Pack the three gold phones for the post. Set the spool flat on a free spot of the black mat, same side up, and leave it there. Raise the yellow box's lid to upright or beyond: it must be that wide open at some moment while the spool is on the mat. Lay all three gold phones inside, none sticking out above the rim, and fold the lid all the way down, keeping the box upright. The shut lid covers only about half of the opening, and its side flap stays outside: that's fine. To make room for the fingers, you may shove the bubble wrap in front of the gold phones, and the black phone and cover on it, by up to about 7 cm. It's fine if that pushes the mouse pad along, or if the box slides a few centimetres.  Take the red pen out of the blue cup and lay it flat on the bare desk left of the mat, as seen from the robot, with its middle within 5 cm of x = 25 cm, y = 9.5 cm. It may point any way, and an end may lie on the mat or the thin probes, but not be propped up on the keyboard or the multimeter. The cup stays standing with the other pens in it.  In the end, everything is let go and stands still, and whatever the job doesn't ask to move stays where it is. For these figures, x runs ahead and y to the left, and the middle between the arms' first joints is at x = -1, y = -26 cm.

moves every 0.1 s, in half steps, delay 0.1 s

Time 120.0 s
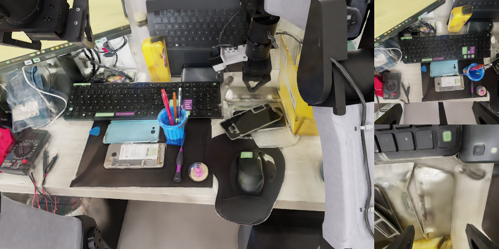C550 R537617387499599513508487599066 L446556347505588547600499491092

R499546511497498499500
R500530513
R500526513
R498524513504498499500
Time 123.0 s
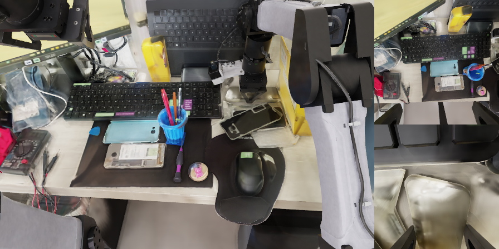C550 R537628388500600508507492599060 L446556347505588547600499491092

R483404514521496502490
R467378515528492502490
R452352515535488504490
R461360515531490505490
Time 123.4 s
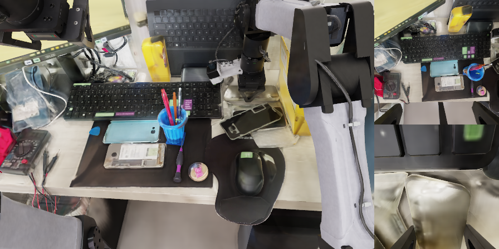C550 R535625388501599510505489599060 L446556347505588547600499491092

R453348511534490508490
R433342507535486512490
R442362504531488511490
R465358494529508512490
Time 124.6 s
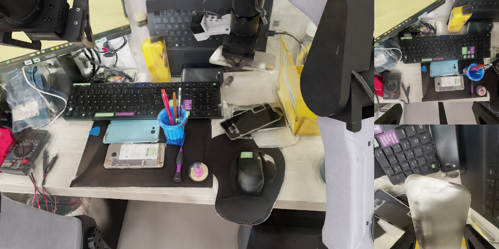C550 R527591382502596529533472590059 L446556347505588547600499491092

R527384473521560519490
R530396476517560520490
R534404474517560520490
R537406478517560520490
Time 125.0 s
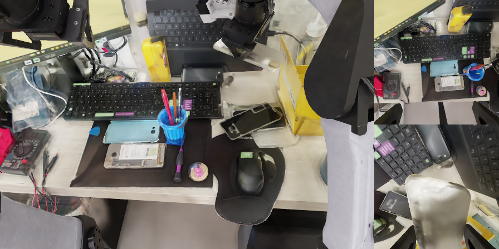C550 R529583378505596529555473579059 L446556347505588547600499491092

R543414478515560520490
R550414480517562520490
R553420481517562520490
R568430483517556520490
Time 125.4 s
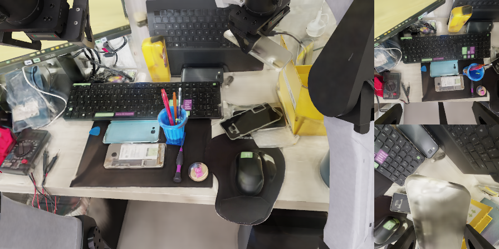C550 R534578376506596528576477561059 L446556347505588547600499491092

R584432486521552519490
R584434486523544518490
R584440486523540518490
R578446494525538519490
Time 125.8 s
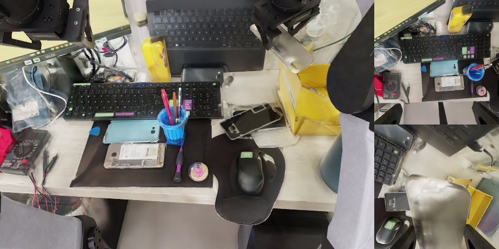C550 R547576374510596526589480541059 L446556347505588547600499491092

R569452505527534519490
R573454510528534521490
R574452514531536519490
R569450514531534517490
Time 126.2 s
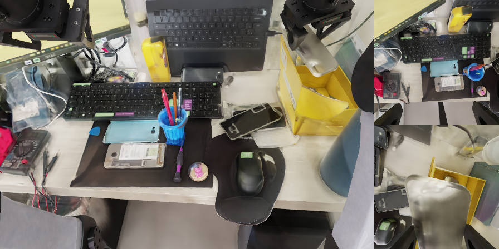C550 R561577373509597524596485524059 L446556347505588547600499491092

R566464510533530519490
R560480510535528518490
R541480510535520516490
R524490517540512513490
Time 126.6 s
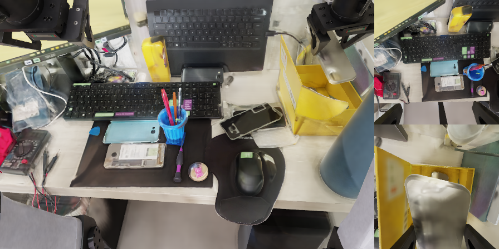C550 R573582370507597524599490508059 L446556347505588547600499491092

R510494526544504511490
R505498523543502509490
R504484532542500507490
R508474537537500505490
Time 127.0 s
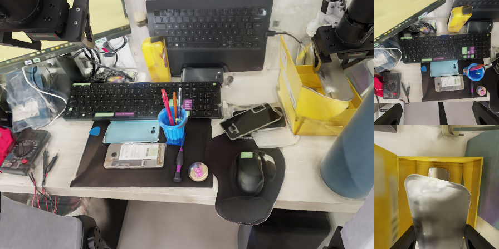C550 R575593368503597526600495504059 L446556347505588547600499491092

R506466538532500502490
R503464535527500500490
R501470529521500502490
R499476523517500501490
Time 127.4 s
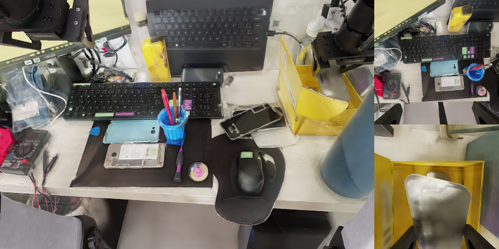C550 R576595369503596529600496503059 L446556347505588547600499491092

R498482521515500501490
R500488521513500502490
R502494520511500501490
R502496520511500501490
R500496521511500501490
R502490520511500501490
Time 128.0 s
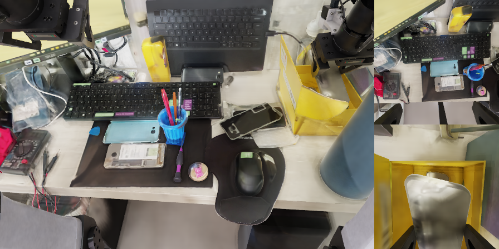C550 R576597370503596529600496503059 L446556347505588547600499491092

R505486522513502500490
R505484522513502500490
R505482522515502500490
R502482520513500500490
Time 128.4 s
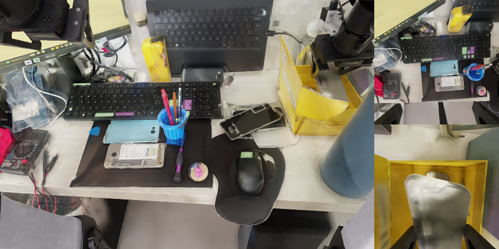C550 R576597370503596529600496503059 L446556347505588547600499491092

R501484516511500501490
R499486509509500501490
R497488505507500502490
R496490501
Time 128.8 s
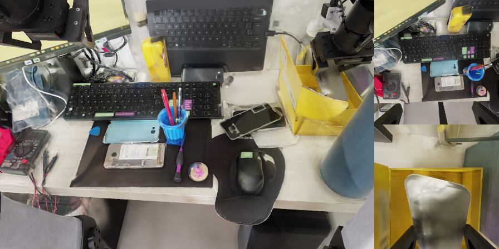C550 R576597372503595532600495503059 L446556347505588547600499491092

R495492497
R496492495
R499490496
R499488498
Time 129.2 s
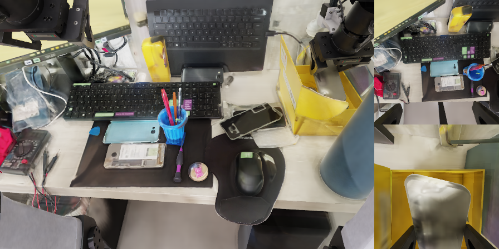C550 R576597373502594533600496504059 L446556347505588547600499491092

R499488498
R499492498
R499496498
hold
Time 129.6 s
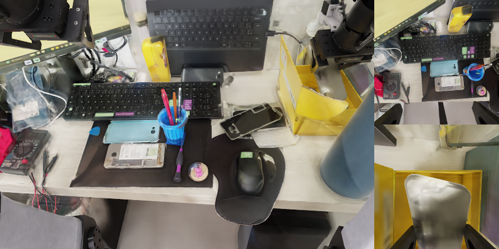C550 R576595372503594534600496504059 L446556347505588547600499491092

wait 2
R502530493487502500490
R503558489479502500490
R503580489473502500490
R504596486466504500490
R506600486466504498490
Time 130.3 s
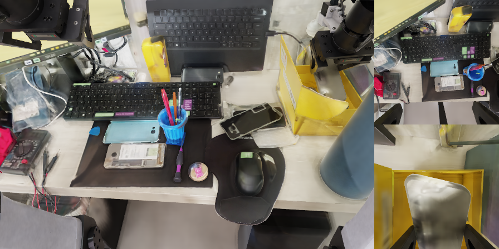C550 R576598373502595532600497503059 L446556347505588547600499491092

R507590483470504497490
R505574484473502496490
R504566486475500495490
R504564486477500495490
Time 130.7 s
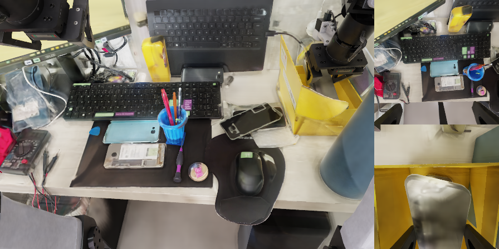C550 R576606372501597525600498502059 L446556347505588547600499491092

R505556488480500496490
R505552488482500495490
R503554491482500495490
R505554490482500495490
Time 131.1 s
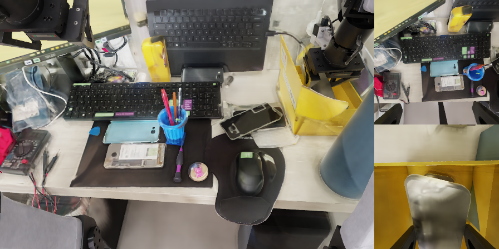C550 R576608372501598522600498502059 L446556347505588547600499491092

R503558491482500495490
R504556492482500495490
R504552492484500495490
R504548494484500495490
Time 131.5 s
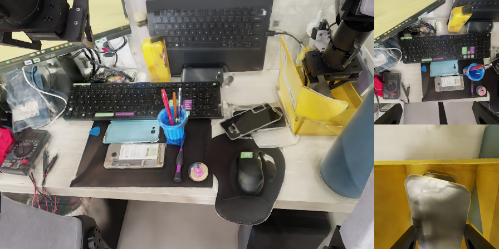C550 R576611372501598520600499503059 L446556347505588547600499491092

R504542494486500494490
R506538494488500495490
R506538494488500495490
R506538494488500495490
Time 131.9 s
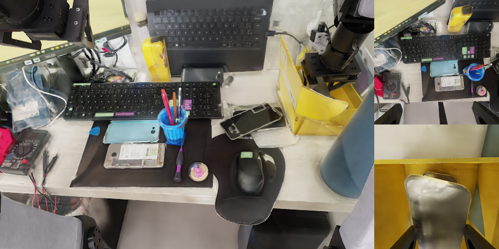C550 R576612372501598519600499503059 L446556347505588547600499491092

R504534494488500495490
R503520495492500496490
R501504497
R502496499
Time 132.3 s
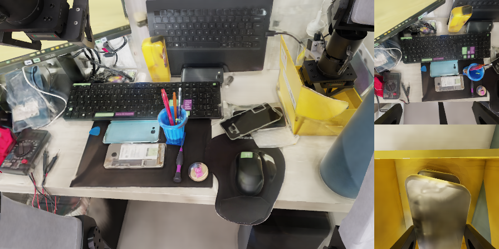C550 R576617371503599514600497503059 L446556347505588547600499491092

R502494499
R500494500
R500494500
R499496498
R500496500
R500496500
R500496500
R500496500
R500496500500500500517
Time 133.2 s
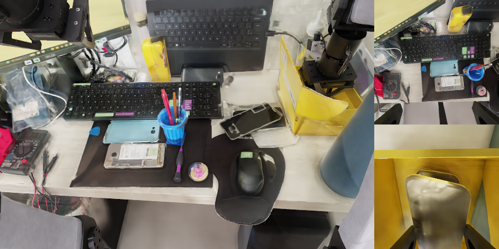C550 R576617371503599514600496503059 L446556347505588547600499491092

R500496500500500500517
R500496500500500500512
R500496500
R500496500
